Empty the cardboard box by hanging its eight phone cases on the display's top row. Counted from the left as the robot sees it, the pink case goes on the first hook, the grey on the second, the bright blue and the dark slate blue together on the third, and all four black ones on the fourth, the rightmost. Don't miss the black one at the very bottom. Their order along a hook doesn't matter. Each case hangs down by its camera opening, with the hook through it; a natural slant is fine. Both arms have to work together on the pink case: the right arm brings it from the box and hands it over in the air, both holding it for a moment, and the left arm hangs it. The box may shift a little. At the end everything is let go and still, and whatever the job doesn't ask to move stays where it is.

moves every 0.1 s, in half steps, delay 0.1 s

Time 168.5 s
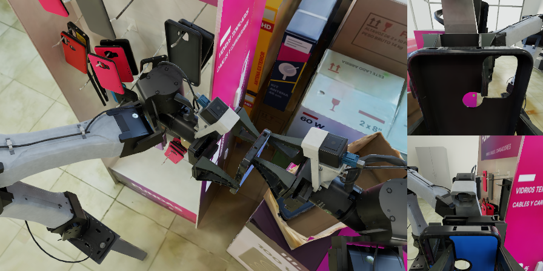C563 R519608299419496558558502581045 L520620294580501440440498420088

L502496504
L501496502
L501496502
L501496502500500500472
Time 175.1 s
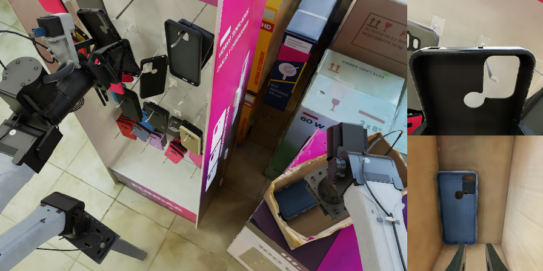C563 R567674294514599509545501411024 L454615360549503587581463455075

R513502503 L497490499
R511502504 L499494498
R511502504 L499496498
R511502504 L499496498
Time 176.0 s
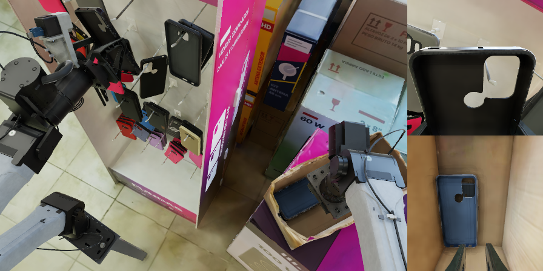C563 R568674294514599508544501410024 L454614360549501587581463455075

hold
hold
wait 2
R492518497 L503502501
R482538496499500503500 L505508502496500502490
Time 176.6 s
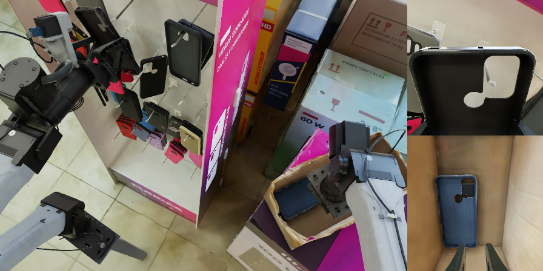C563 R568674294514599508543501410024 L454614360549501587581463455074

R471556488 L508512503
R465568479496500504500 L509516504493500504490
R466548481496498506500 L504516504495500503490
R464542482496498506500 L504516504495500503490
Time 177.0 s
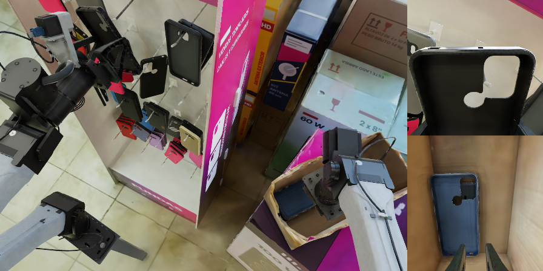C563 R567681294514599508542502409024 L455613360549500587581463454074

R466538486499498507500 L505520506493500504490
R462542483498498505500 L506522508493498504490
R469530482498498505500 L505520506493498504490
R474526484496498504500 L504518509495498503490
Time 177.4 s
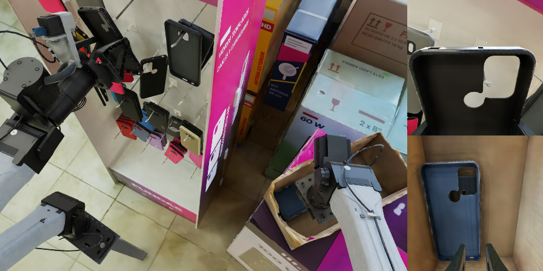C563 R564686294512599508542502409024 L456614360549501587581463455074

R477524485496498504500 L504518509495500503490
R477528485496496504500 L505518511495500503490
R477530485496496504500 L504516509
R479532484493496504500 L504512509
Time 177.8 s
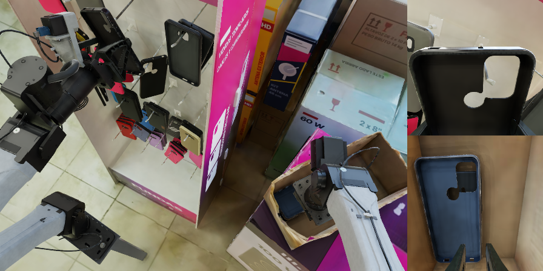C563 R563688293512599508541502409024 L456615361549503587581462455074

R480534483491496504500 L506512508
R480538483489496505500 L507512510
R480534483491496504500 L506512508
R481528485493496504500 L504512507
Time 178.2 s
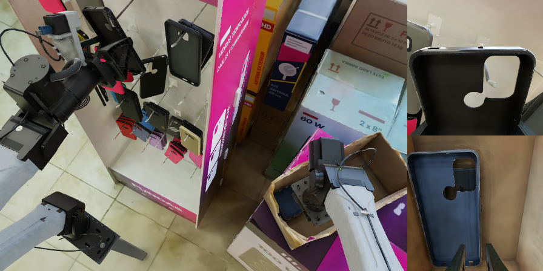C563 R563690293511599506541501409024 L457616362549503587581462455074

R483522484495496503500 L502510504
R484520486495496503500 L502510504
R482520487495496503500 L501508502
R482520487495496503500 L501508502
R482520487495496503500 L501508502
R482520487495496503500 L501508502
R484520486495496503500 L501508502
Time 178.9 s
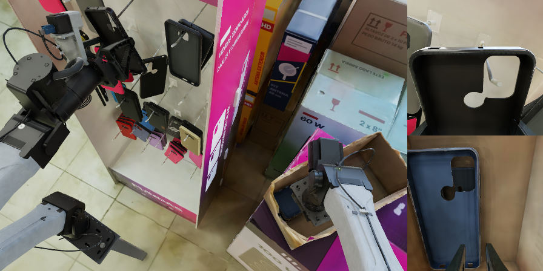C563 R562691293511599505541500409024 L457617363549504587581462456074

R485516487 L501508502
R492510493 L501508502
R493506495 L501508502
R495506494 L501508502
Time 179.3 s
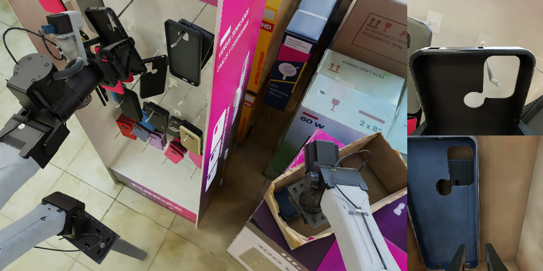C563 R561692291510599504542499409024 L457617363549504587581462456074

R496506496 L501506502
R494506496 L501506502
R494506496 L500504500
R496506496
R494506496
R494506496
R494506496
R494506496
R494506496
R496506496
R498504496
hold
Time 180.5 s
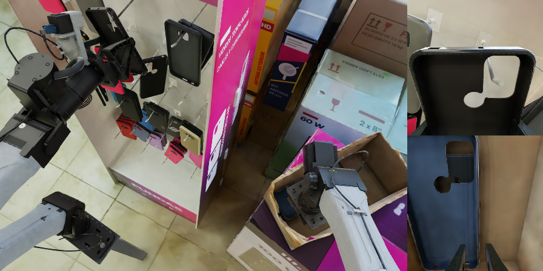C563 R560693291510599503543499410024 L457617363549505587582462456074

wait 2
R499506498 L503506505
R499512498498500501500 L508508512
R500514496494500501500 L511512517
R500518496494500501500 L512514519502500499490
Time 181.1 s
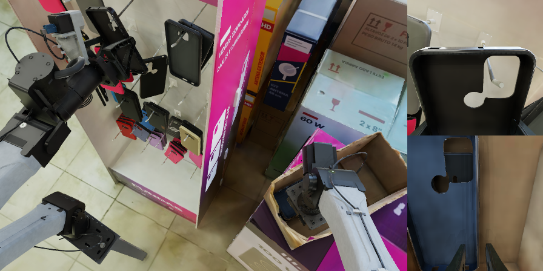C563 R560694291510599503543498410024 L458617364549504587581462456074

R498518496494500501500 L513514522
R498514496494500501500 L514520524
R499508498 L515528526
R499506498 L512524523
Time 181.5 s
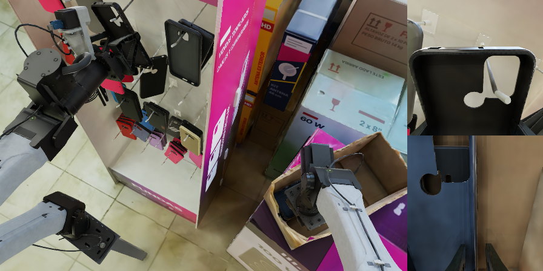C563 R560697290509600500543496410024 L460618367549502587581463455074

R500506500 L510520520
R499504498 L509514518
R499504498 L511512517
R499506498 L511510517
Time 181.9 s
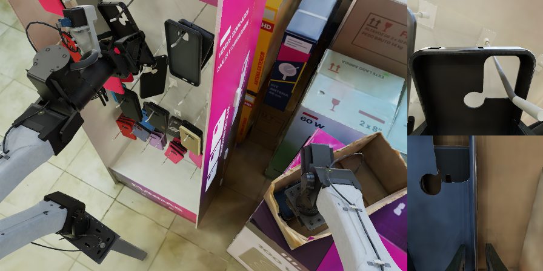C563 R560697290509600500543496410024 L461620370549504587581462456074

R500504500 L509506513
R499506498 L504502509
R499506498 L503498505
R500504500 L502496504
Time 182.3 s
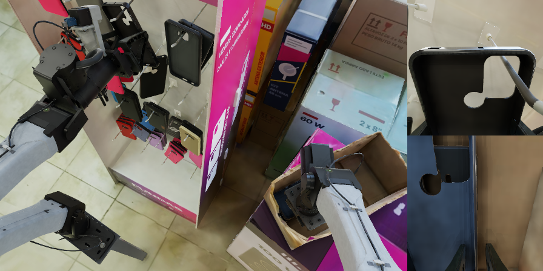C563 R560697290509600500543496410024 L462622372549505587581462456074

R499506498 L502496504
R499504498497500499495 L502496504
R499504498497500499495 L502496504
R501504497497500499494 L502496504
R501506497496500500494 L502496504
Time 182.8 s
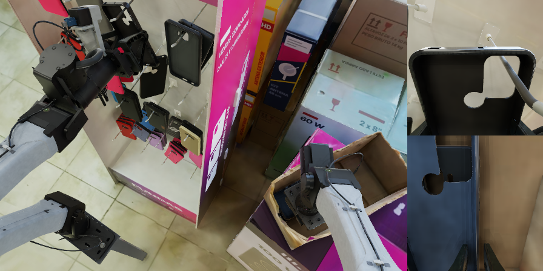C563 R560697290509600500543496410018 L462622372549504587581462456074

R502506495496500500494 L502496504
R503504496496500500495 L501496502
R503504496496500500495 L501496502
R504504496496500497495 L500494500
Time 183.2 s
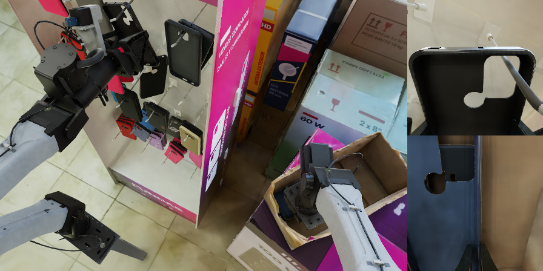C563 R560697291509600501543497410010 L463622372549504587582462456074

R505504497496500497495 L500496500
R503504496 L500496500
R503504496 L500496500
R503504496 L500496500
